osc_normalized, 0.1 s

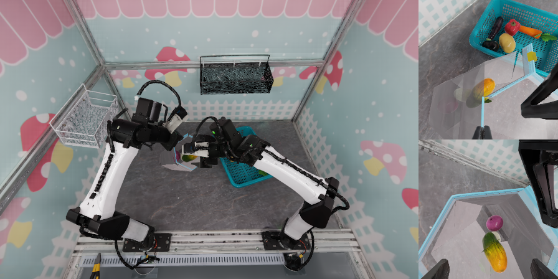R 251 88 325, 29 76 -58, 88 2 47, 75. L 303 143 358, 48 -49 -73, -74 -67 -4, 1. Camera -132 34 876, 63 -1 -77, -1 -100 0

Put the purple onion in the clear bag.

[-0.032, -0.080, 0.007, -0.034, 0.037, -0.027, -0.59, 0.000, 0.000, 0.000, 0.000, 0.000, 0.000, 1.00]
